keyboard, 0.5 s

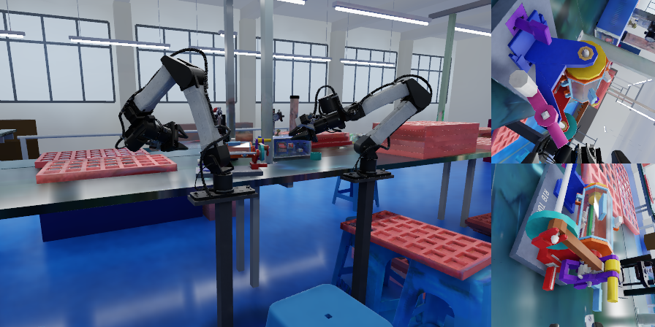R 189 117 1243, -90 37 22, -21 -83 52, 20. L -234 136 1181, 61 35 71, -5 -88 48, 44. Camera 288, 0 18 98, 100 0 0

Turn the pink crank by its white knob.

-
